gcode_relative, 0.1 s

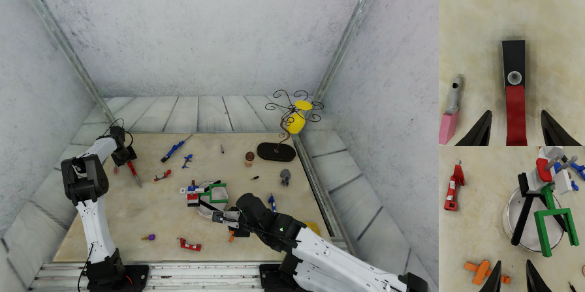R 168 -90 139, 39 55 -73, 91 -14 38, 28. L 512 442 23, 26 18 -95, 58 -81 0, 51. Camera -55 -55 792, 66 -1 -75, -1 -100 0

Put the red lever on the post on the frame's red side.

T1 G91 G1 X0.0 Y0.0 Z0.0 A0.0 B0.0 C0.0 S28.1
T2 G91 G1 X-0.3 Y1.8 Z0.4 A0.3 B0.0 C0.2 S11.1
